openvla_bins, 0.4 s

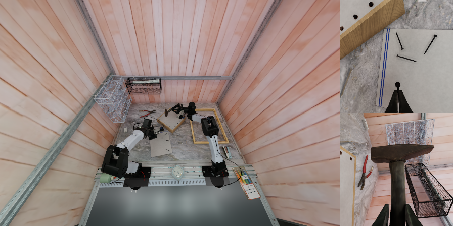R 31 -35 943, -100 -6 -1, 5 -71 -70, 21. L -125 194 870, 38 29 88, 32 85 -42, 1. Camera 878, 1 -63 -77

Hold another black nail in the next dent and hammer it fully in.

129 128 127 129 128 128 0 133 112 129 146 142 79 0
